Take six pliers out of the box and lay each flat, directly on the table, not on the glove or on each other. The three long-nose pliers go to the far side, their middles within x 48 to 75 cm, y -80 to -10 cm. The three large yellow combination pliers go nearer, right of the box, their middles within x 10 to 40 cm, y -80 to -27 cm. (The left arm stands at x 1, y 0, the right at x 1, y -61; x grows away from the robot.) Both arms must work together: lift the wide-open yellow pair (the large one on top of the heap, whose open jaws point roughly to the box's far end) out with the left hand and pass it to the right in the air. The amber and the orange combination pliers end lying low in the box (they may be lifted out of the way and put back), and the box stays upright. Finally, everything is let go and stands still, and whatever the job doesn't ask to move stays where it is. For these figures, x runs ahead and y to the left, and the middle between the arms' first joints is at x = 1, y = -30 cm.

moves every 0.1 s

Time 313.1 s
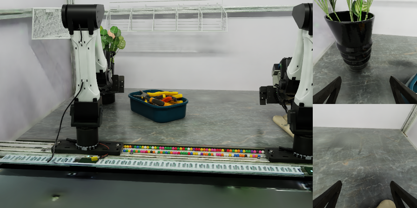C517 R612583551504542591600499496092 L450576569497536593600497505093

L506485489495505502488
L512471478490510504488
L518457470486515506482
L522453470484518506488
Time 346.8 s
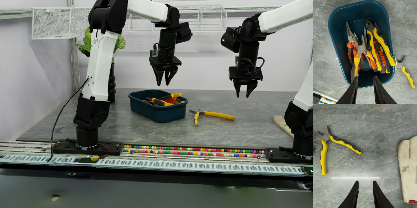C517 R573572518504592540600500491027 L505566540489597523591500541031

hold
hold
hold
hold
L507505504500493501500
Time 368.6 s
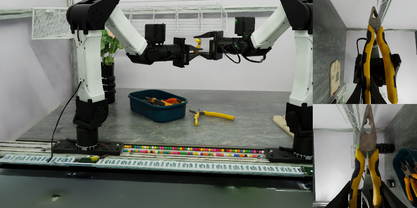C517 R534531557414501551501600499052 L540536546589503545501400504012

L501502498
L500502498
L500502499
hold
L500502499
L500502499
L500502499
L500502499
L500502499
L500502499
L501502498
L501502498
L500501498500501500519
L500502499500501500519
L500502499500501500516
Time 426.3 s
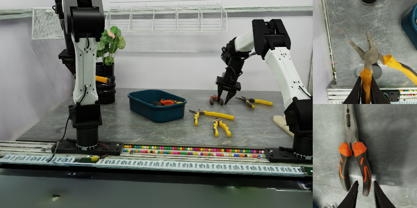C517 R569596584475594522596527491029 L431558528501597524600501491018

R505486500
R505477500
R505472499
R498464494498498499500
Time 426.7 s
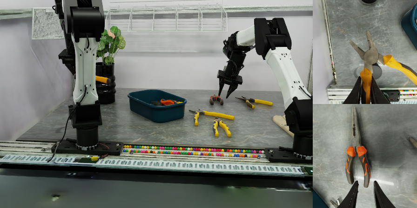C517 R570588586475594524596527491029 L431558528501597524600501491018

R492459489498496499500
R475462479498490497506
R460466470499486495506
R451472466499483494508
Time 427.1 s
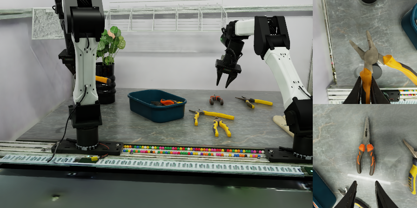C517 R565578583477595523597524498036 L431558528501597524600501491018

R449470467502483495506
R455466473504484496500
R474470482504490497500
R474476483505490497500
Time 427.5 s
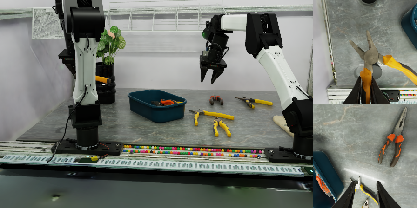C517 R550572576477595521597521515040 L431558528501597524600501491018

R472483481505489496500
R464486476505487496500
R467489479504489497500
R465493480504488498500
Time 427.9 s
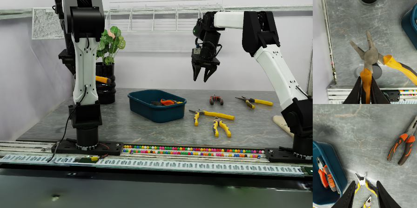C517 R541570570478595521595516526040 L431558528501597524600501491018

R466497482505488497500
R463499481505487497500
R471497485505490497500
R465496483506488498500
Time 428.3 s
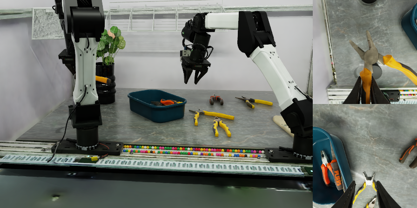C517 R532571565479595521592512538040 L431558528501597524600501491018

R464499483506487498500
R462500482506487497500
R467499484505489498500
R470501486505490498500
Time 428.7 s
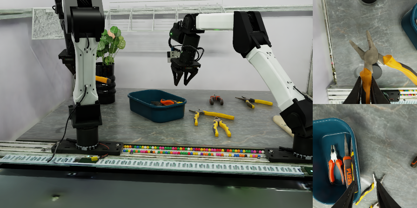C517 R522571560479595522587508549040 L431558528501597524600501491018

R474502490504491498500
R476503492504492498500
R478504494503493498500
R480510492502494498500
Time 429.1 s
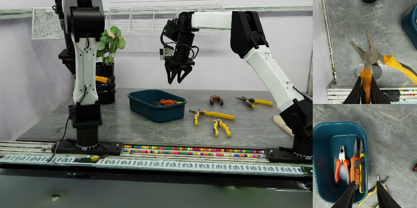C517 R516569558477594526583505556040 L431558528501597524600501491018

R484514492500495497500
R487516492499496497500
R487516494499496497500
R486515494500496497500
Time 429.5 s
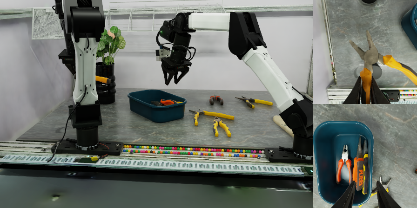C517 R513570557478594526581503559040 L431558528501597524600501491018

R485514493500496497500
R488513493499496498500
R490512494499497498500
R494512496
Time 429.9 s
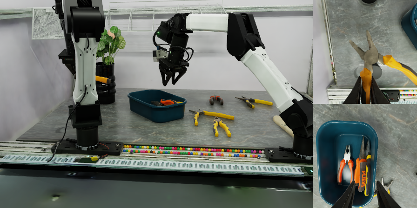C517 R511570556478594526579502561040 L431558528501597524600501491018

R494512497
R494512497
R494512496
R496511495
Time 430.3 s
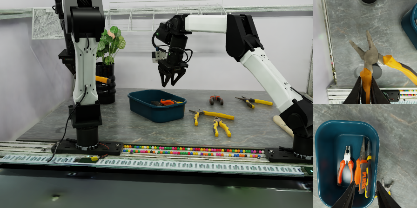C517 R510572556478594526579501561040 L431558528501597524600501491018

R497507496
R499503498
hold
R502501500
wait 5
R499513501500503500500
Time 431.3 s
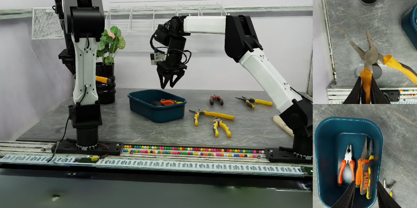C517 R509573555479595525579501562040 L431558528501597524600501491018

R496525501500505500500
R496523502501505501500
R492514505503505503500
R489508507504504505500
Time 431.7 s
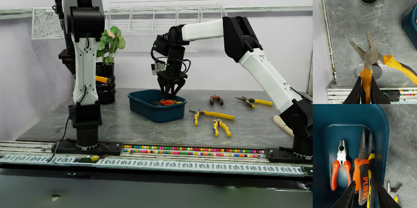C517 R511582554483596523581500559040 L431558528501597524600501491018

R489506507504503505500
R491508506503502504500
R491507505503501503500
R492509505503501503500
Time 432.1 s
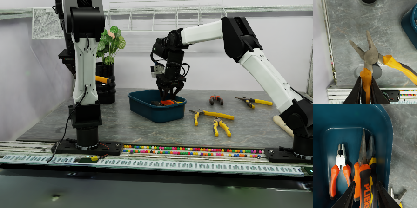C517 R509585555481595525582501558040 L431558528501597524600501491018

R493511505502501502500
R495512504
R496510505
R497513504
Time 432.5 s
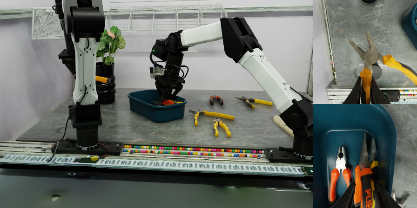C517 R508586556480594526582501558040 L431558528501597524600501491018

R497515503
R498518502
R499517501
R500517500
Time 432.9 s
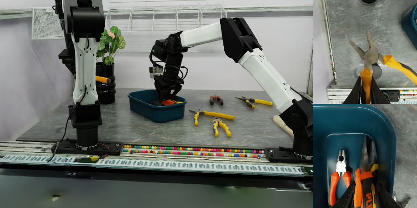C517 R507587557479594528582501558040 L431558528501597524600501491018

R501516499
R502516498
R501516498
R501516498
R502516497
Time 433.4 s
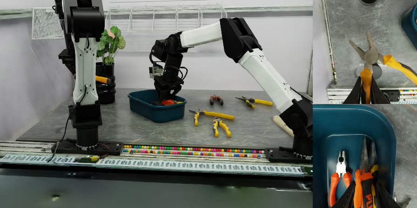C517 R507587557478593529582501557040 L431558528501597524600501491018

R502516497497500498500
R503515496497500498500
R503515495497500498500
R504514495497500498500
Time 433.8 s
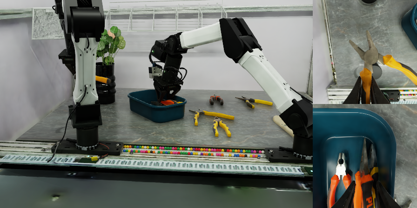C517 R506587558478593531582500557040 L431558528501597524600501491018

R504514493496499498500
R504514491495499497500
R504513490494499497500
R505513490494499497500
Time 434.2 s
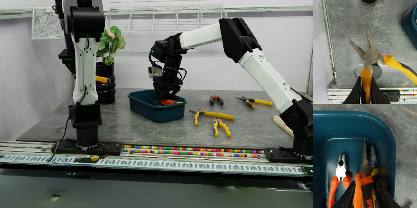C517 R506587559478592532582500557040 L431558528501597524600501491018

R505513491494499497460
R505513490494499497460
R504515488493499498477
R506510487493499497477
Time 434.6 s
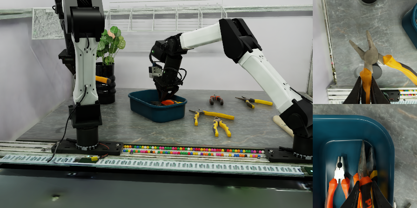C517 R506588560478592533583500556024 L431558528501597524600501491018

R505510486493499497477
R505510488493499497490
R506509488493499497490
R505503487491499500490
R503497487489499502490
R502490485487498505490
R499484483486498507490
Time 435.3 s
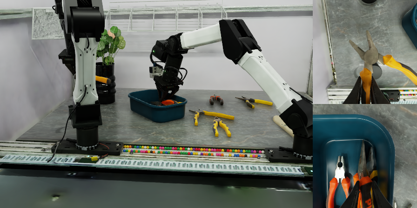C517 R506588560476593529582504556024 L431558528501597524600501491018

R498478482485498510490
R496471484485498513490
R493463487484499518490
R492456491484499522490
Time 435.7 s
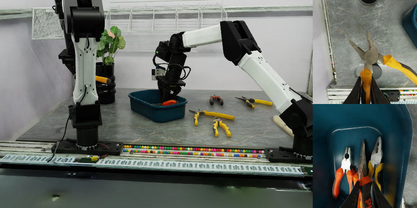C517 R507588555471595513581517556024 L431558528501597524600501491018

R490448497486500525490
R489443499487501527490
R485437499489500528490
R483433499491500529490
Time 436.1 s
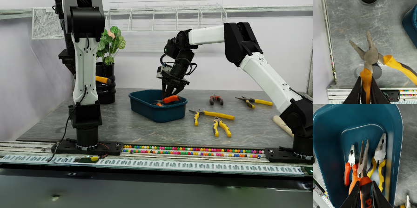C517 R507583554455589496578541547024 L431558528501597524600501491018

R483422499497499527490
R485430499501499522490
R487420500506498521490
R488427501507498518490
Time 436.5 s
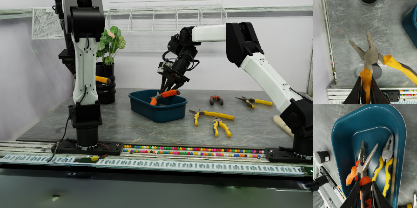C517 R506578553446584491574552543024 L431558528501597524600501491018

R489429502508498517490
R489415502511498518490
R491422501510499517490
R491426501510499516490
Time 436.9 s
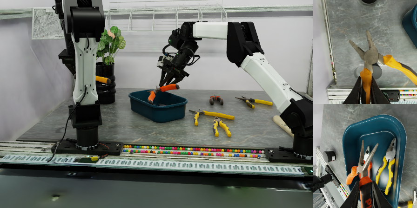C517 R505572554443582492572554544024 L431558528501597524600501491018

R493416501512499517490
R493417501512499517490
R493419502512499517490
R494428501511499515490
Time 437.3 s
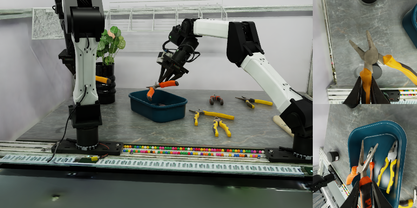C517 R504569554441581493570555545024 L431558528501597524600501491018

R495432500510499514490
R495431501511499514490
R495433501511499515490
R496439501510499513490
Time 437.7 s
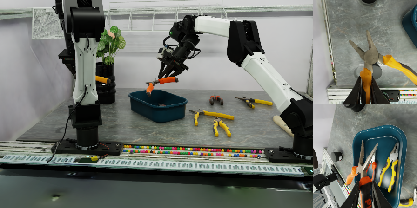C517 R504563554438578494568557546024 L431558528501597524600501491018

R497448500509499511490
R497461500507499508490
R498478500505500505490
R498492501
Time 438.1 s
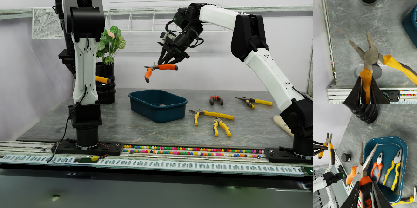C517 R503550554431572499562560551024 L431558528501597524600501491018

R499503501
R500508501
R500509501
R500506500
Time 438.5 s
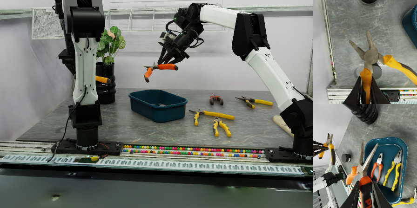C517 R503551554431572500562560550024 L431558528501597524600501491018

R500503501
R500503501
R500502500
hold
R500502500
R501502501
R501502501
hold
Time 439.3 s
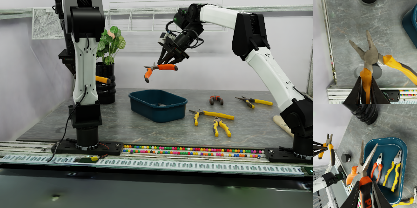C517 R503551554431572500562560550024 L431558528501597524600501491018

hold
hold
hold
hold
R505505511499507502490
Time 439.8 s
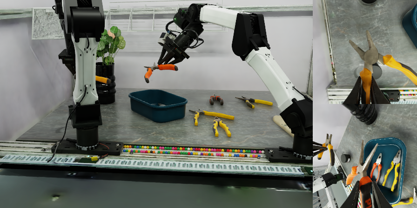C517 R503552554431573500563560550024 L431558528501597524600501491018

R511510522498514505490
R516511531498520507490
R517501541502524510490
R515491548506525512490
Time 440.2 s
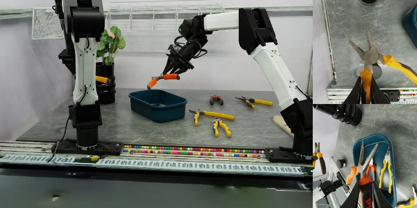C517 R509562560432573506570563532024 L431558528501597524600501491018

R513486549508525514490
R511487548507525514490
R512489547506525513490
R513490548506526512490
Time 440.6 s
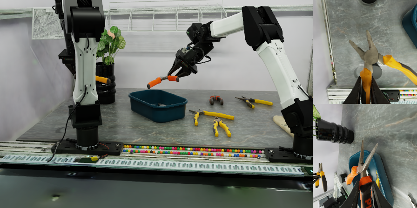C517 R513566571430567524571569515024 L431558528501597524600501491018

R514490548506526512490
R516490548507527512490
R517489549507527513490
R518489550507527512490
